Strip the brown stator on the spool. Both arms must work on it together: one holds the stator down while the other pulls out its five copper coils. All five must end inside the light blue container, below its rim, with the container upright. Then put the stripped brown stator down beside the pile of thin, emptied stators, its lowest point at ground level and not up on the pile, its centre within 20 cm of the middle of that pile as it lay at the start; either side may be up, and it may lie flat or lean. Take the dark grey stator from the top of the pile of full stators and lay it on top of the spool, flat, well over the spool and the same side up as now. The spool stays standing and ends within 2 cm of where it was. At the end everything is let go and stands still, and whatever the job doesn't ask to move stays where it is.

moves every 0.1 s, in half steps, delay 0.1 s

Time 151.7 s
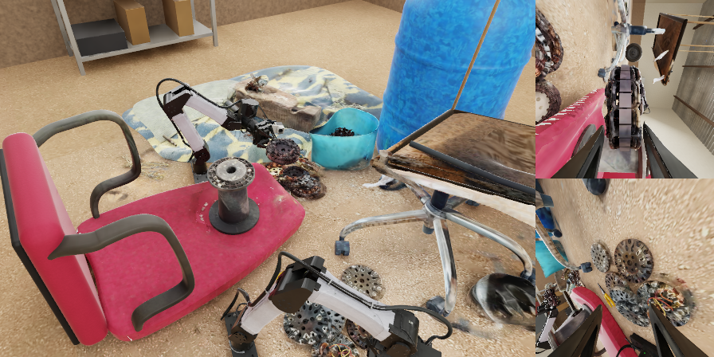C539 R576740389513576564485565425058 L509715575562512423511401494046

L458356466507526454490
L463364471507524454490
L456356464507526454490
L459362470507524454490
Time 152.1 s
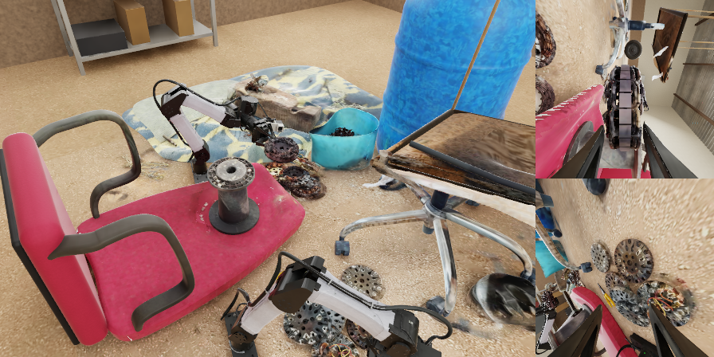C539 R576740389513576564485565425058 L508712573560512421512401494046

L452356465507526452490
L457362470507524452490
L452356465505526453490
L455364469505524453490
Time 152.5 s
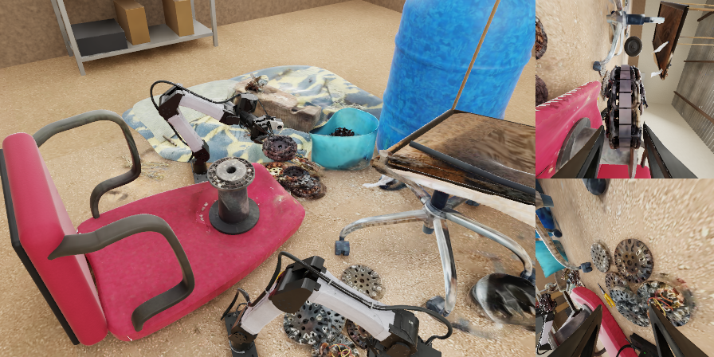C539 R576740389513576564485565425058 L506708571558512419511401493046

L448358464505528453490
L451366469505526455490
L444358464503528455490
L446364468503526453490
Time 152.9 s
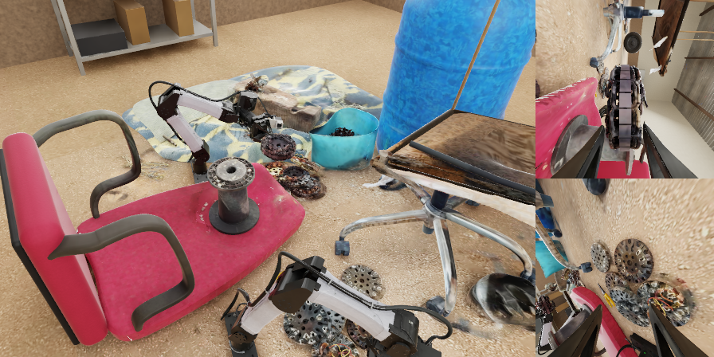C539 R576740389513576564485565425058 L505705569555512418511401493046

L449370473503524453490
L442364468503526455490
L447370472503524457490
L440358463503528453490
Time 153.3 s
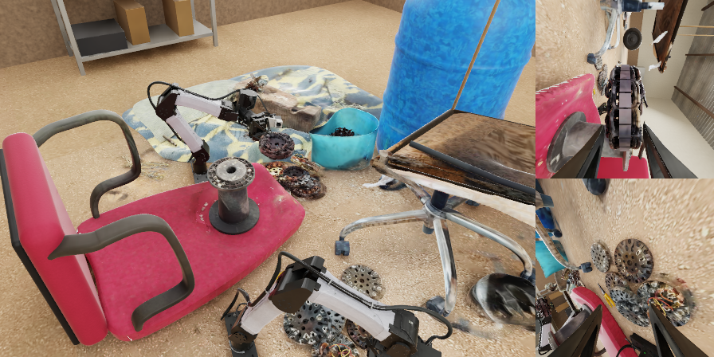C539 R576740389513576564485565425058 L503702567553512416511401493046

L443364470503526451490
L436358463501528453490
L439368469501526455490
L431364462501528455490
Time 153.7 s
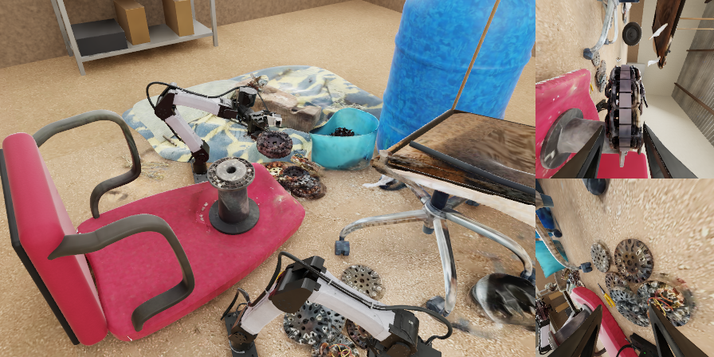C539 R576740389513576564485565425058 L502698564549512414510401492046

L437370471501526455490
L430362466501528453490
L437368471499526452490
L428362465499530452490
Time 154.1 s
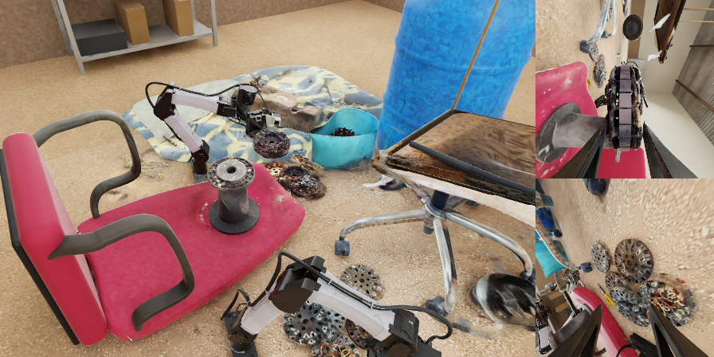C539 R576740389513576564485565425058 L499695561545513412511401491046

L433370472499526454490
L424366465497530456490
L429372473497528454490
L421368464497532454490
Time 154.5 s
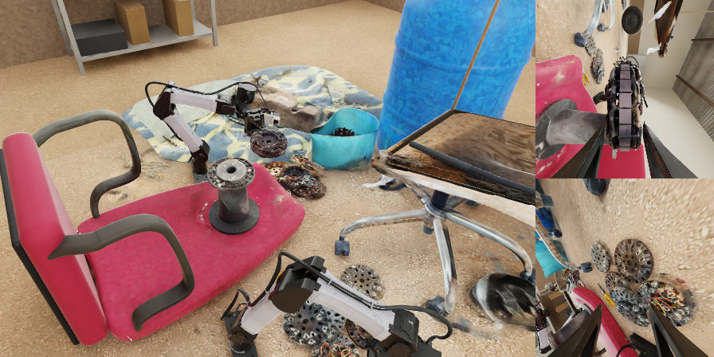C539 R576740389513576564485565425058 L497692557541512410510401491046

L427374473495528456490
L420368464495532454490
L425374475495528454490
L418370466493532457490
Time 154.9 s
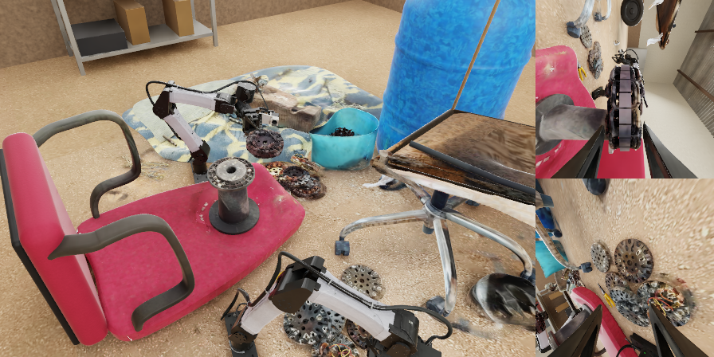C539 R576740389513576564485565425058 L494690553535512407509401490046

L426376477493528457490
L416374467491532457490
L424380477491528457490
L414378469492532459490
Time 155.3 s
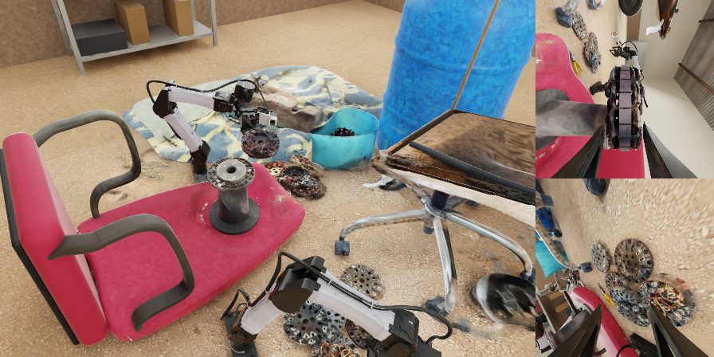C539 R576740389513576564485565425058 L491687549529511405507401490046

L407376462490536461490
L414378469490532459490
L412378467488534459490
L409382462486536462490
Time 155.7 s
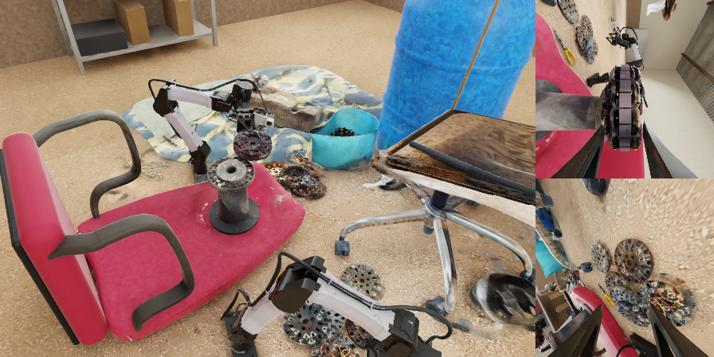C539 R576740389513576564485565425058 L485684543520511403505401489046

L404386454486540464490
L414390467485536466490
L423394475485532466490
L432400478483528468490
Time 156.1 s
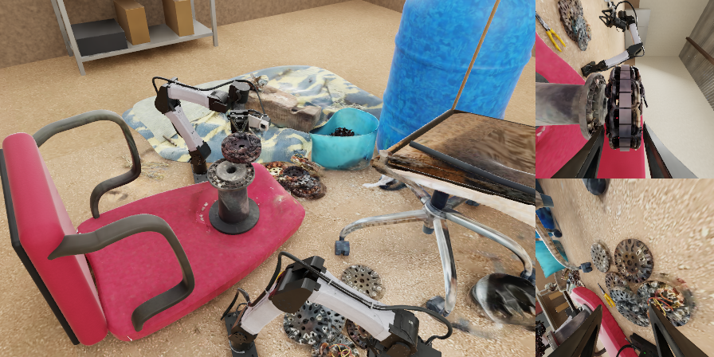C539 R576740389513576564485565425058 L477681535507511401502401489046

L436400480483526468490
L437400484483524468490
L442396491481522467490
L447394496481520467490
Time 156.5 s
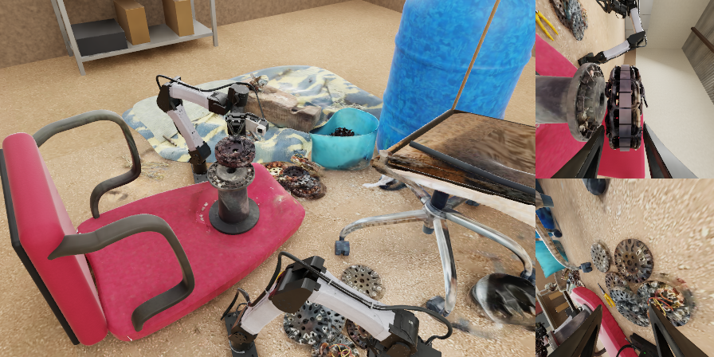C539 R576740389513576564485565425058 L473682530500511401502401489046

L449396498481518467490
L447396498479518467490
L447396498479518467490
L447396498479520469490
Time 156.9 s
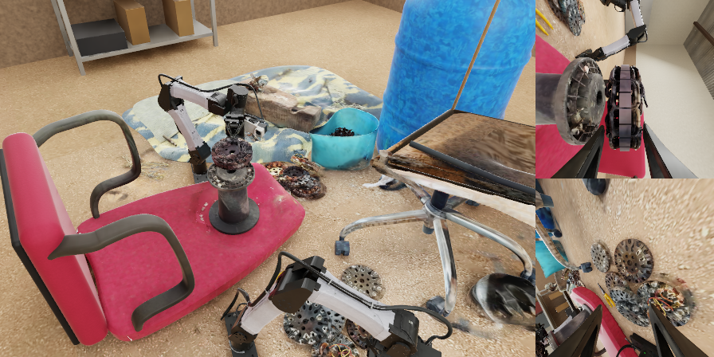C539 R576740389513576564485565425058 L471681527496511401501401489046

L452400503479518471490
L457398509479516469490
L457396513479514469490
L458394515479514467490
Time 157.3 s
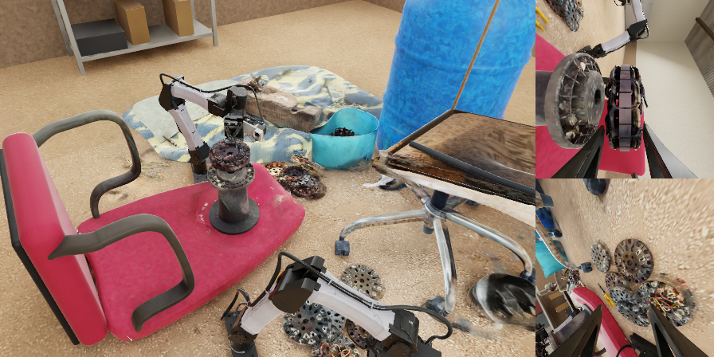C539 R576740389513576564485565425058 L470682526494511401501401489046

L458394515479514467490
L458394515479514467490
L458396515479514469490
L458396515479514469490
L457404513479514471490
L457414513482512473490
L460418514484512474490
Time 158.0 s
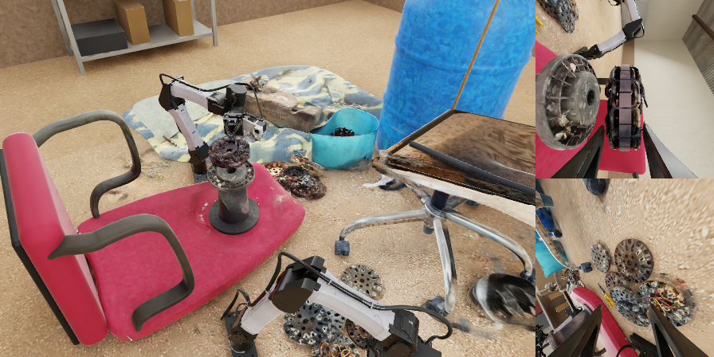C539 R576740389513576564485565425058 L470679526494509401498400491046

L460420514484512476490
L460420514484512476490
L462420514484512476490
L462426514484512476490
L462432514484512476490
L464436514484512476490
L464442514484512476490
L466450513484510478490
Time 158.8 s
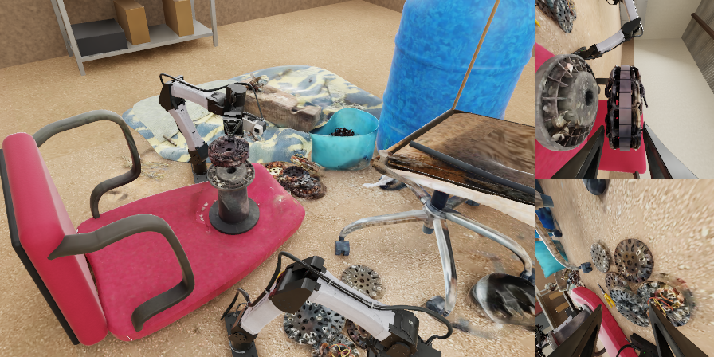C539 R576740389513576564485565425058 L470678526493508401496400492046

L466458515487510480490
L468468515489510483490
L468476515490510485490
L468474515489508483490
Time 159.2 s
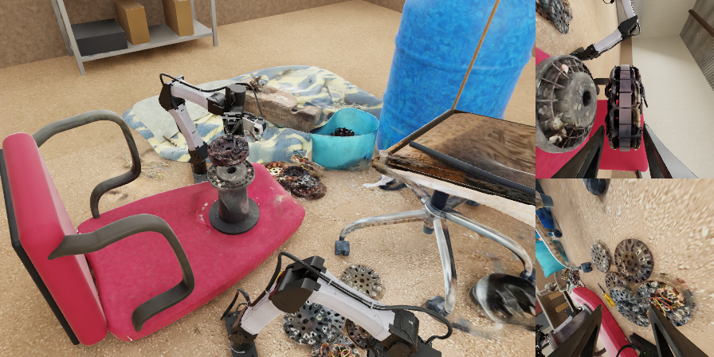C539 R576740389513576564485565425058 L470678525492507401494400494046

L468474513489508483490
L468474515489508483490
L470470515489508481490
L468470515489508481490
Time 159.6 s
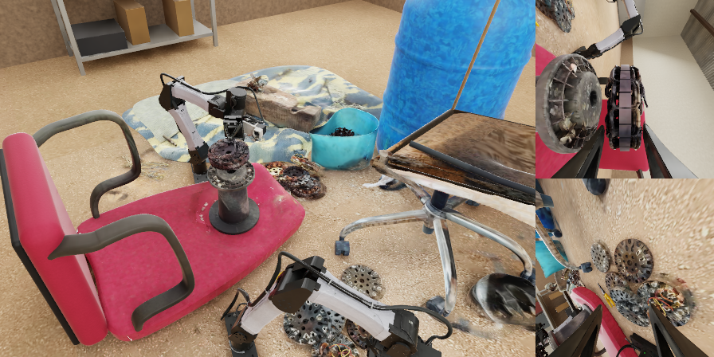C539 R576740389513576564485565425058 L470681525492507401495400493046

L468470515487508482490
L468468515487508482490
L466470515489508483490
L466470515490508485490
